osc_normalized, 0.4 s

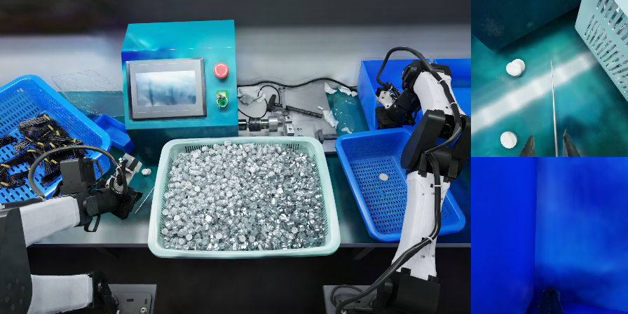R 507 -432 23, 6 13 -99, 10 -99 -12, 0. L 280 287 59, 55 -29 -79, -49 -87 -2, 23. Camera -73 -1 779, 54 2 -84, 1 -100 -2

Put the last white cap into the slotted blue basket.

[0.017, -0.059, -0.007, -0.044, -0.026, -0.051, 1.00, 0.003, -0.001, 0.004, 0.001, -0.002, 0.013, 0.48]
